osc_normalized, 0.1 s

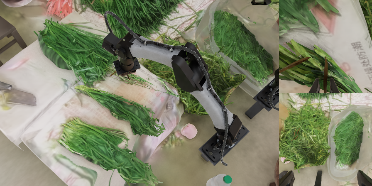R 277 -224 308, 46 -2 -89, 0 -100 2, 93. L 485 285 35, 15 -5 -99, -35 -94 0, 18. Camera 18 606 941, 35 -29 -89, -65 -76 0

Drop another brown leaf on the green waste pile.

[0.000, 0.000, 0.000, 0.000, 0.000, 0.000, -1.00, 0.000, 0.000, 0.000, 0.000, 0.000, 0.000, 0.72]
